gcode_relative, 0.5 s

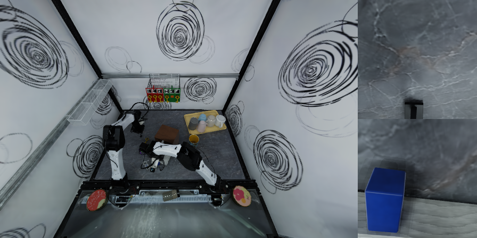R 207 89 31, 20 -4 -98, 24 97 1, 30. L 424 282 47, 3 0 -100, -15 -99 -1, 22. Camera -121 -57 892, 64 -1 -77, -1 -100 1

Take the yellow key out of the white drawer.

T1 G91 G1 X0.5 Y0.2 Z-7.9 A0.0 B0.0 C0.0 S29.6
T2 G91 G1 X0.1 Y0.2 Z-8.5 A-0.1 B0.1 C0.1 S22.2
